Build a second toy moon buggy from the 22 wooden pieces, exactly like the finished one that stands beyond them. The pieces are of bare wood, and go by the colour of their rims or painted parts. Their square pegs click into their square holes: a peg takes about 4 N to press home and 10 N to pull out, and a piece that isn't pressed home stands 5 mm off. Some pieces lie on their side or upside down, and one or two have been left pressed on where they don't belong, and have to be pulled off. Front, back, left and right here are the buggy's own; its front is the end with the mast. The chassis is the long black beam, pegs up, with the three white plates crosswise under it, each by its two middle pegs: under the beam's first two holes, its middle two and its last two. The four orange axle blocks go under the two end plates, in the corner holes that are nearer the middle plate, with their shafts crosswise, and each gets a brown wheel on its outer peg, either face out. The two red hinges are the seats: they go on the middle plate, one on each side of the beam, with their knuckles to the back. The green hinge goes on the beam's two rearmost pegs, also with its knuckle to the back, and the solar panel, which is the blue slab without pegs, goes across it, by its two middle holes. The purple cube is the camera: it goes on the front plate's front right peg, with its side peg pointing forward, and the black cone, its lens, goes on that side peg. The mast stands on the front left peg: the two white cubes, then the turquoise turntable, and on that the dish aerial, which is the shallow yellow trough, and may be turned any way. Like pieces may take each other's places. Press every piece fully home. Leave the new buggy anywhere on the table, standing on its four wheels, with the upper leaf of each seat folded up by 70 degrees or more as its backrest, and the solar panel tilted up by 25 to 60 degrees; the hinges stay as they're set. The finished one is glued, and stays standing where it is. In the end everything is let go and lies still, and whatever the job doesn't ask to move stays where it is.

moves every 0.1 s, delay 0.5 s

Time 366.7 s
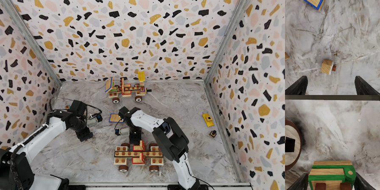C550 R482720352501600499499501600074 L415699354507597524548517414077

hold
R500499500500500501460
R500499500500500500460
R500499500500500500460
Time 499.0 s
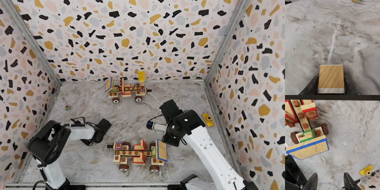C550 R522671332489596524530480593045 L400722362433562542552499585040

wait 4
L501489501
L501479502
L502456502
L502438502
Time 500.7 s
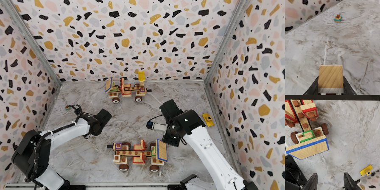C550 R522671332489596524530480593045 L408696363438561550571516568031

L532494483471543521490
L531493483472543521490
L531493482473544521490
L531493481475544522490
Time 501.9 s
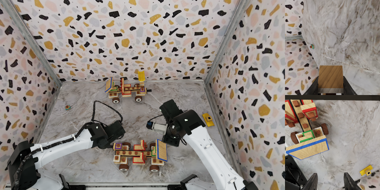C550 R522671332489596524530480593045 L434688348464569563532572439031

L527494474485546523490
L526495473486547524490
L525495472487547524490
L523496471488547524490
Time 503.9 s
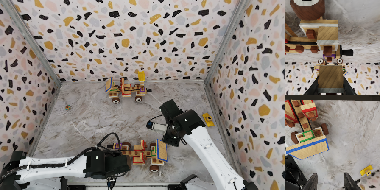C550 R522671332489596524530480593045 L457690322501577564400501501030

L502505495497501499490
L501503497
hold
hold
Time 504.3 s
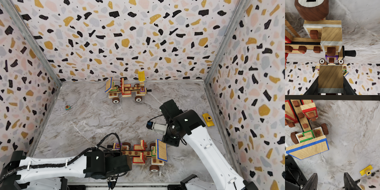C550 R522671332489596524530480593045 L457691322503578563400502502030

hold
hold
L498501499500500501490
L497504497501500502490
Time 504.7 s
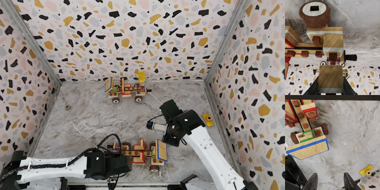C550 R522671332489596524530480593045 L458692321504579561400503503030

L497504498
L498502499
L498500501
L499499502
L499499502
L499499502
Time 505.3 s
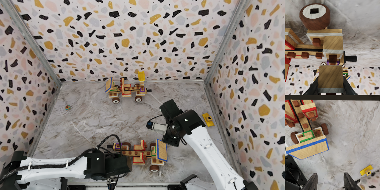C550 R522671332489596524530480593045 L458693320504580560400502504031

L499499502
L499499502
hold
hold
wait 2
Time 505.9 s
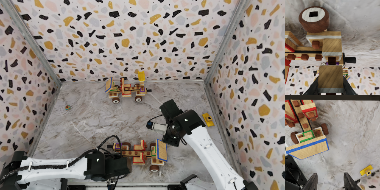C550 R522671332489596524530480593045 L458693320504580560400502504031

hold
hold
hold
hold
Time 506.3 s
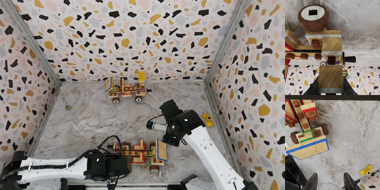C550 R522671332489596524530480593045 L457693320503579561400502503031

hold
L501498500
L501498500
L501498500
L501498501
L501498500
L501498500
L501498500
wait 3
L500507500500500503490
L500514500499500506490
L500513501499500506490
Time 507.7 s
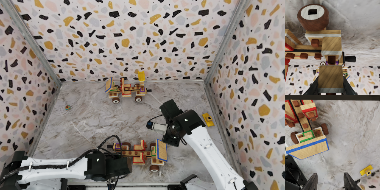C550 R522671332489596524530480593045 L458693320503579561400501503031

L499508500499500503490
L500503500
L499503499
L497508497498500502490
L496512495497500502490
L493518493495501504490
L489525490493501505490
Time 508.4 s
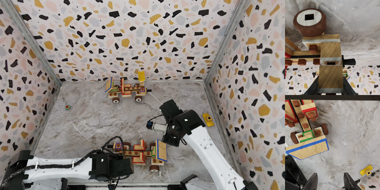C550 R522671332489596524530480593045 L458696320499579561400497503031

L488528489491501506490
L487529487490501506490
L487526487491501506490
L487526487491501506490
L491518491494501504490
L495510496497500502490
L498503498498500500490
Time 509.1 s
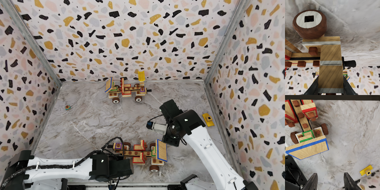C550 R522671332489596524530480593045 L458697320500579561400498503031

L500497500500500498490
L500497499
L500497499
L500498499
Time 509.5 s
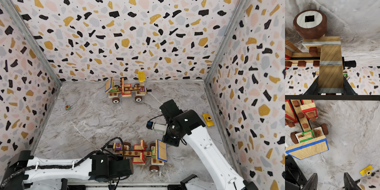C550 R522671332489596524530480593045 L458697320501579562400498503031

L500498499
L500497499
L500498499
L499498499
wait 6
L499503500
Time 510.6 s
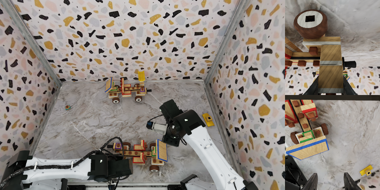C550 R522671332489596524530480593045 L458696320501579561400499503031

L499504500
L500503500500500501515
L501502501500500500515
L502501501500500500514
L502502501
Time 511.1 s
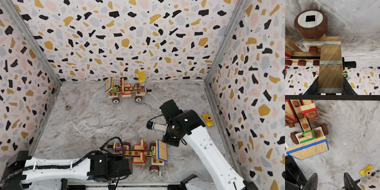C550 R522671332489596524530480593045 L457696320501579561400500503031

L502502501
L502502501
L501494494
L501485487
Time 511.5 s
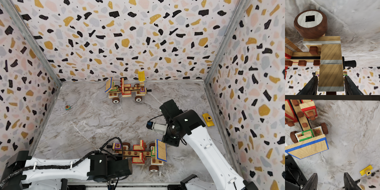C550 R522671332489596524530480593045 L457696320501579561400499503044

L501463479
L501445473
L498443494499486495500
L492451516497474492500
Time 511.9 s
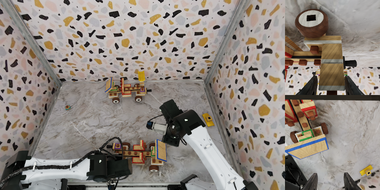C550 R522671332489596524530480593045 L457696320502579561400500503045

L486472537494462489500
L487489544492456487500
L489498545492454483514
L492500545493454480514
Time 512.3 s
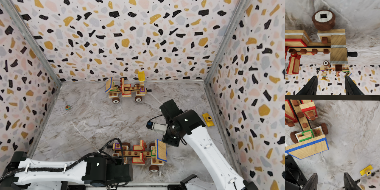C550 R522671332489596524530480593045 L462681312508579560400506504045

L491500546494453477508
L490500548495453476500
L486501550497452476500
L484503551498452476500
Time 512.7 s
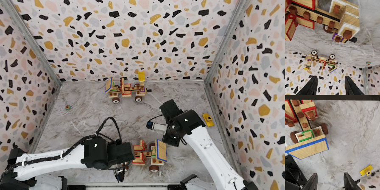C550 R522671332489596524530480593045 L459673327494582557409520462051

L480504551499452475500
L477504552500452475500
L473503553501452475500
L472503555503452474500
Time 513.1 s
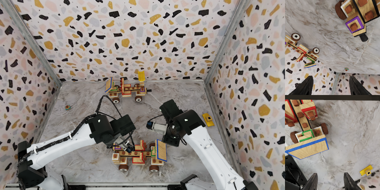C550 R522671332489596524530480593045 L454672345486586550445535425059

L466505555504452475500
L462505554505452475500
L457506554506451475500
L453506553507451475500
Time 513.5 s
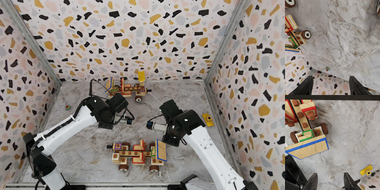C550 R522671332489596524530480593045 L445672363482589542496542410059

L448507550508451475500
L444508548509451476500
L438509545509452476500
L434510544510452477500
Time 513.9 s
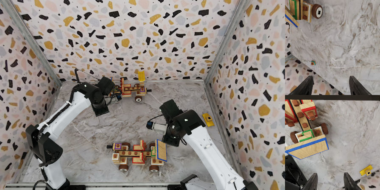C550 R522671332489596524530480593045 L430673380481591537549541424059

L431512538511453478500
L431514534511454479500
L436515527510458481500
L440515525510462482500
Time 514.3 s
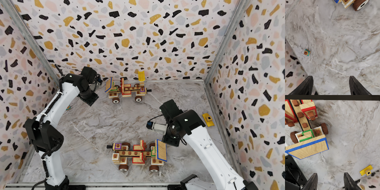C550 R522671332489596524530480593045 L409676394481592533588531463059

L449517520509468485500
L455517517508472487500
L465519514506477489500
L471519514506481490500
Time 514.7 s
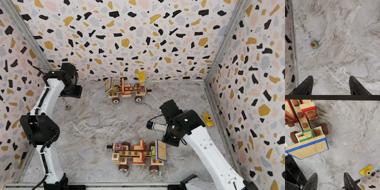C550 R522671332489596524530480593045 L383680404481593532598515512059

L481529511502487492500
L488539510500491494500
L495549508497495495500
L500558505494498495500
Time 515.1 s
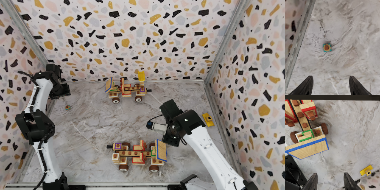C550 R522671332489596524530480593045 L366686407482594530590503543059

L500551505495499496500
L499541505497499497500
L499524505
L499514505
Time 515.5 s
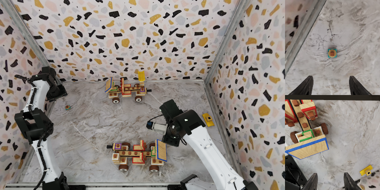C550 R522671332489596524530480593045 L361694408484595528585499553059

L499510505
L499510503
L500510501
L500510501
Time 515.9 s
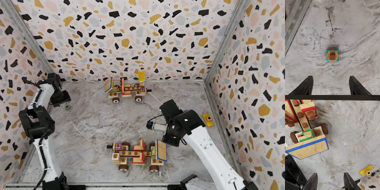C550 R522671332489596524530480593045 L361706408485597522585501553059

L500510501
L499508500
L499505500
hold
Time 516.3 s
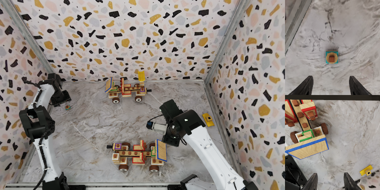C550 R522671332489596524530480593045 L361706409485596523585500553059

hold
hold
hold
L500506501
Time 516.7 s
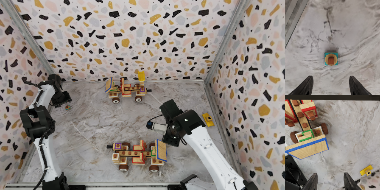C550 R522671332489596524530480593045 L361709409487597522584499554059

L498514503
L497524504
L496530506
L495529506
L495525507
L496516507
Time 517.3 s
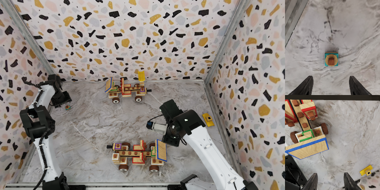C550 R522671332489596524530480593045 L361710409487596523584499554059

L497510506
L498505504
L499503502
L499502500500501500488
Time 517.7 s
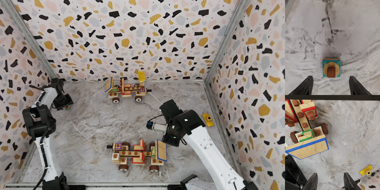C550 R522671332489596524530480593045 L360719410487597521584499555059

L499503499499500500488
L500503499499500500493
L500502499
hold
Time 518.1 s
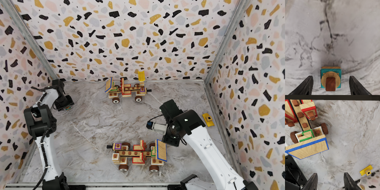C550 R522671332489596524530480593045 L359721412487596523584499555059

hold
L500498500500500500492
L500498500500500500492
hold
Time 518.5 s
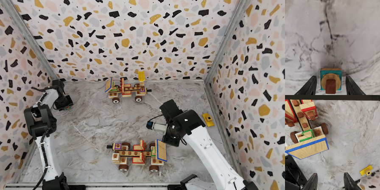C550 R522671332489596524530480593045 L359723411487597522584499555047

hold
hold
hold
L500498500500500500493
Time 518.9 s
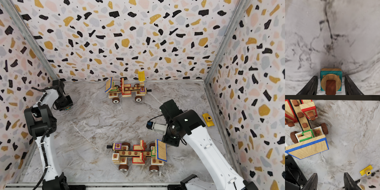C550 R522671332489596524530480593045 L359723411487597522584499555040

L500498500500500500493
L500498501
L500498501
L499498502
L499498502
L499498502501500500495
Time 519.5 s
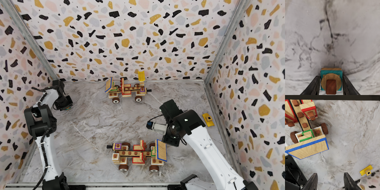C550 R522671332489596524530480593045 L359723411487597522584499555033

L500499501500500500495
hold
hold
hold
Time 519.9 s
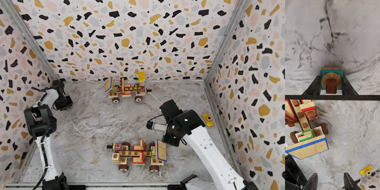C550 R522671332489596524530480593045 L359722411487597522584499555033

L500503499500500500469
L500502499500500500469
L500502499500500500471
L500502499500500500471
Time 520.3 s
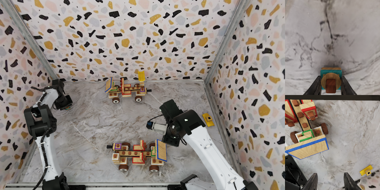C550 R522671332489596524530480593045 L359721412487597522584499555030

L500502499500500500471
L500502499
L500502499
hold
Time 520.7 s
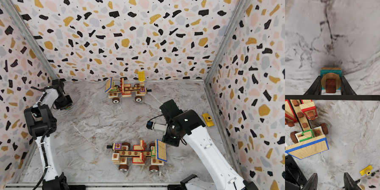C550 R522671332489596524530480593045 L359722412487597522584499555030

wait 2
L500490501
L500479501
L499456502503500501490
L499435504506500502490
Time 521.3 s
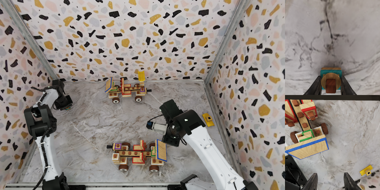C550 R522671332489596524530480593045 L359722411487597522584499555030

L519425502507507502490
L540417499507514502490
L564420493506523502490
L583427492505529501490
L592441485503533501490
L590456476500534501490
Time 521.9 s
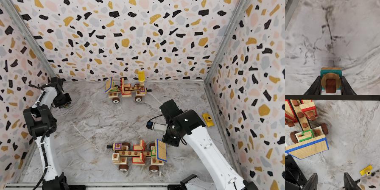C550 R522671332489596524530480593045 L359714412487596523584498555030

L584466467498534501490
L581468463499534501490
L579467458500535501490
L578466454501536501490
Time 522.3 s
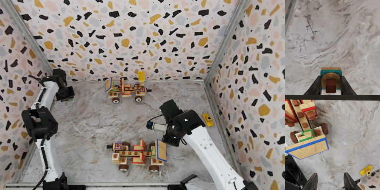C550 R522671332489596524530480593045 L380694411492594532595498532030

L575467449501537501490
L572470444501538500490
L567474437500539500490
L564477433500539500490
